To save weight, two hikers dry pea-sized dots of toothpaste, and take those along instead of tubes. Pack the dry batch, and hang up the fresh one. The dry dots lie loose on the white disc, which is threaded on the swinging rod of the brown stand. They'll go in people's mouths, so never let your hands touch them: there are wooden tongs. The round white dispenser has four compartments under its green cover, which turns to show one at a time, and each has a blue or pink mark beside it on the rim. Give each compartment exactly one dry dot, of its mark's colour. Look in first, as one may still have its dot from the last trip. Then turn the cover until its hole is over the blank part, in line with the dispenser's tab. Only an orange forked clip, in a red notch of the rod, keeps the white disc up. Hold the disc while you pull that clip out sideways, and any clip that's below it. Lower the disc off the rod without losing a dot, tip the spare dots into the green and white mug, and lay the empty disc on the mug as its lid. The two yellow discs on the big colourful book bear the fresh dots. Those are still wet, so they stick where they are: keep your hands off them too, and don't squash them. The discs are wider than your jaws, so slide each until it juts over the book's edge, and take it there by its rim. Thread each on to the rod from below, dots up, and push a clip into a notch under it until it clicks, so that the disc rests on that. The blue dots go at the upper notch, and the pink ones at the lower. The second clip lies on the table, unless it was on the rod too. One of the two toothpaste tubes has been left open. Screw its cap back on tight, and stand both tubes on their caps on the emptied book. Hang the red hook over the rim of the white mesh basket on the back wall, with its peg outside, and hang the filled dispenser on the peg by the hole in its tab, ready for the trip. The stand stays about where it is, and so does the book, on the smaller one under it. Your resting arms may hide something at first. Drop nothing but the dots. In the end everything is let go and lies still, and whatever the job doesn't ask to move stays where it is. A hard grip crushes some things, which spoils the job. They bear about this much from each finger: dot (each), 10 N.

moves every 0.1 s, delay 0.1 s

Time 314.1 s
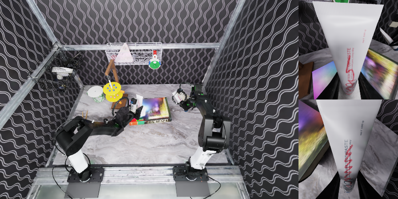C551 R554682388479584550581486557037 L478673381549520585587498450037

R456442513530501518490 L495478505509496494490
R451438512532501519490 L496478505509496494490
R451436514534502520490 L496478505509496494490
R453435515535502521490 L497478505509496494490
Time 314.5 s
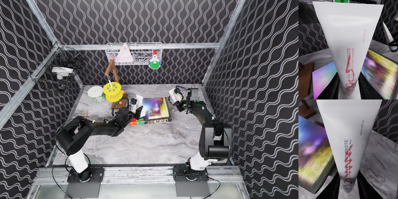C551 R543677387470572563585489552037 L477673381549518585587498451037

R455437515535503521490 L497479504508497494490
R456438514535503522490 L499480503507498495490
R457440513536504522490 L500483502506499496490
R461441512536505522490 L501488501504500497490
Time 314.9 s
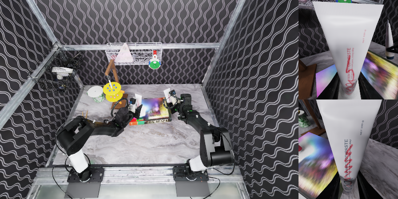C551 R529676386461553575587495548037 L476670382546513588588498453037

R473441513532505518490 L501492500502500498490
R479448513530505516490 L501496500
R484456513527505514490 L501498500
R483464509524504513490
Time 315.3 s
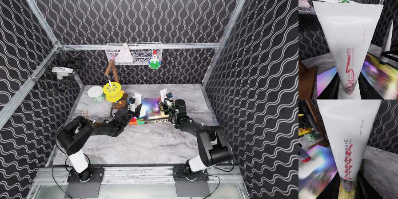C551 R520673386458534584589499545037 L476668382546510588589498454037

R487467508521502510490 L501498500
R493464508519502508490
R496468507516501506490
R496471507514501505490
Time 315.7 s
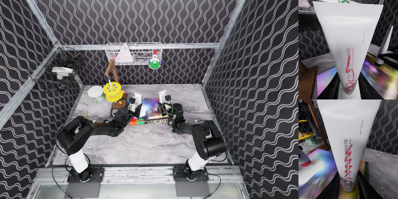C551 R517675387458525587590501543037 L476668382546510588589498454037

R496474506513501504490
R496477506512501503490
R496479505511500503490
R496480504510500503490
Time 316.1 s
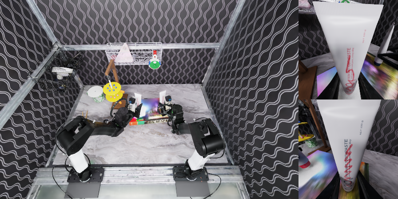C551 R517675387458520588590501543037 L476668382546510588589498454037

R496479504509500502490 L501498500
R496479503508500502490 L501497500
R496479504507500502490 L501496500
R496479504507500502490 L501496500
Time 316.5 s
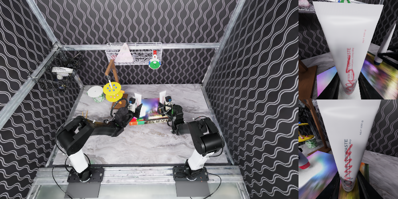C551 R517675387458519589590501543037 L476669382546511588589498454037

R496479504507500502490 L500497500
R496480504507500502490 L500498500
R497480504507500502490
R498481504506500502490 L500498499
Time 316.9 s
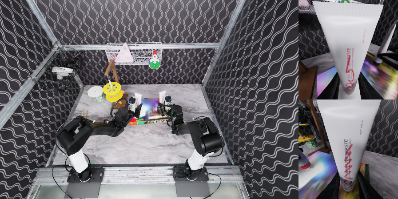C551 R517675387457518589590501543037 L476668383546511588589498454037

R499484504505501501490
R499488503504500501490
R500493501
R500497500
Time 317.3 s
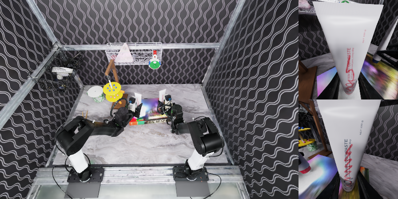C551 R516671388458513590590500543037 L476668382546510588589498454036

hold
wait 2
R500502500499500499490 L500507500
R501505500 L499514499499500500490
R500508501498500499490 L499516499
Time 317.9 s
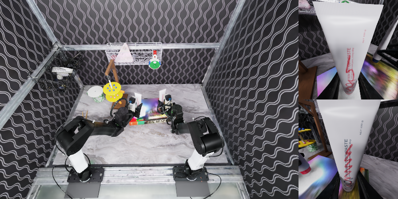C551 R516671389458512590590500543037 L476667382546510588589498454036

R501511501497500498490 L499520499
R501513501497500498490 L499525499498500502490
R500516501497500498490 L499528499497500503490
R500518501497500499490 L498525499497500503490
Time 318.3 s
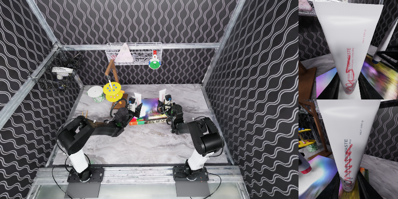C551 R516671389458513590590500543037 L476668383546508588589497454036

R501519501 L498521499498500502490
R501515500 L498518498498500502490
R501512499 L498519498498500502490
R501510499 L498519499497500503490
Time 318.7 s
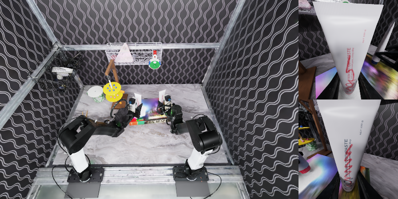C551 R516673389458513590590500543037 L476668383546508588589497454036

R501511499 L498520499497500503490
R501512499497500499490 L498517499497500503490
R501513499497500498490 L499512499
R502512498497500498490 L499504500500500501539
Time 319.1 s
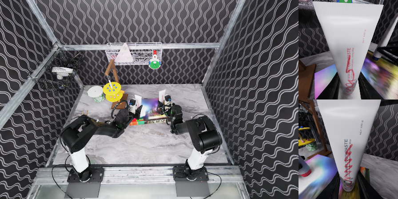C551 R516673389458513590590500543037 L476673382546511588589498454036

R501509498 L500502500500500500539
R501507498 L500502500500500500534
R500506498 L499506500
R501505498 L499507500
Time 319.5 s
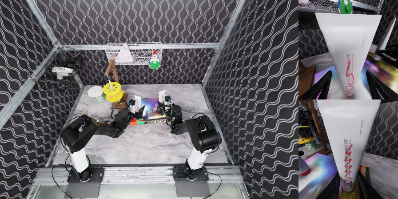C551 R516675389458514589590500543037 L476671382546508588589497454074

R500503499 L499506500
R500502499 L499505500
R500501500500500500540 L500505499
R500501500500500500540 L500505499
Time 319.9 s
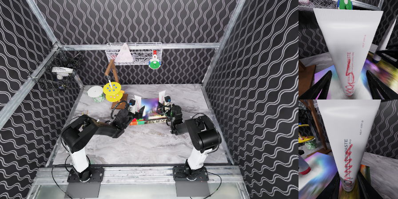C551 R516675389458515589590500543041 L476672382546509588589497454075

R500501500500500500533 L500504500
R500503500 L500503500
R500503500
R500503500
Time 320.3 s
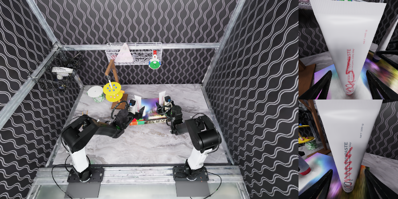C551 R516675389458514589590500543075 L476673382546510588589498454075

R500503500
R500503500 L496499493
L491498485
R504500492 L486494476
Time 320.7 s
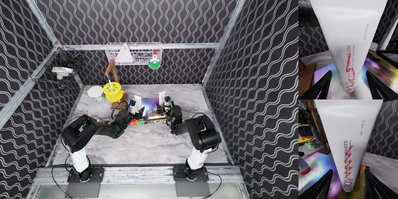C551 R516675389458515589590500543075 L475675381546512588589498454075

R508499484 L485480472502500498500
R510495477 L484466468505500496500
R511484477 L482464468505499495500
R511480481504500501500 L482472469504499497500
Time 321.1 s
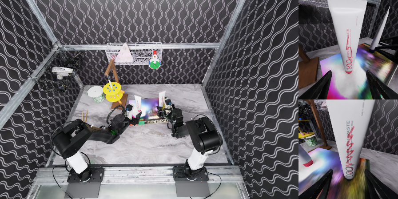C551 R518678383458518589590500543075 L470674371547514587588499452075

R507485488 L487481479502499498500
R507490486 L493487490
R507492484 L497492497
R509492482 L498494499
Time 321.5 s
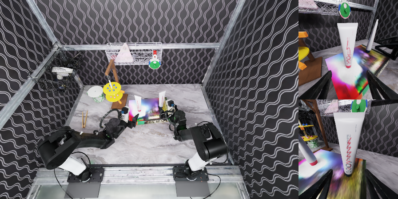C551 R520674379458515590591500542075 L467670365547512587588499452075

R507491485 L499492499
R506495488 L499491499
R504498489 L499491499502499498500
R504499490 L499491499502499498500
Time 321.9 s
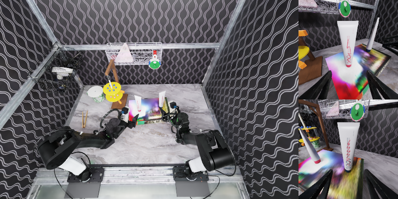C551 R523671375458513590591499542075 L467670365547513587588499453075

R504498490 L499492499
R505497490 L499495499
R504497491 L500498500
R503498494
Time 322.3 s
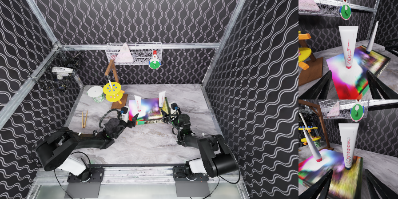C551 R524671372458514590591499542075 L466668365546511588588498453075

R502500496
R501501498
R501500498
R501499498
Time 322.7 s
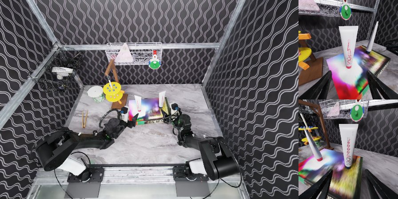C551 R524671371458514590591500542075 L466668365546511588589498453075

R501499498
R501499498
hold
hold
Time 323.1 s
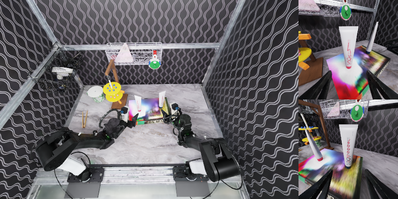C551 R524670371458514589590500543075 L467668365546511588589498453075

hold
hold
hold
hold
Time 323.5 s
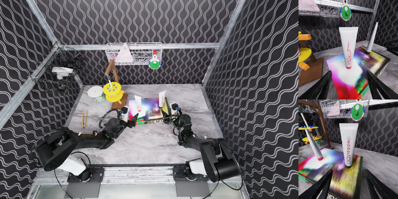C551 R524671371458515589590500543075 L467668365546510588588498453075

hold
hold
hold
hold
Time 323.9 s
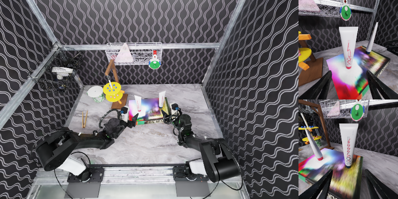C551 R524671371458515589590500543075 L467668365546511588588498453075

hold
hold
hold
hold
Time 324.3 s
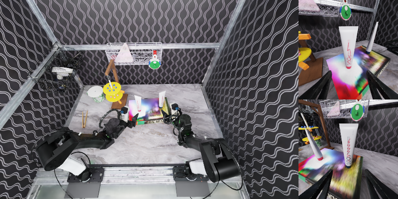C551 R524671371458515589590500543075 L467668365546511588588498453075

hold
hold
hold
hold
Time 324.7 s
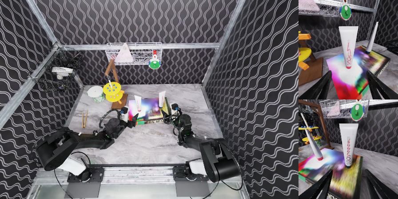C551 R524671371458515589590500543075 L467668365546511588588498453075

done
